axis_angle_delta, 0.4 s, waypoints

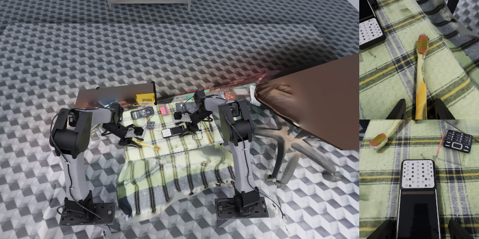R 388 -72 14, -15 71 -68, 98 21 0, 70. L 315 125 14, -19 -69 -70, -96 27 -1, 38. Camera -160 -34 930, 55 -4 -83, -4 -100 2

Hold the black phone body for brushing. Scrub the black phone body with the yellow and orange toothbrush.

right position: -0.2 0.0 0.0; rotation: 0.39 0.91 -0.13 0.8; gripper: 0.1
left position: 0.0 -0.1 0.0; rotation: -0.80 0.14 0.58 0.4; gripper: 0.0
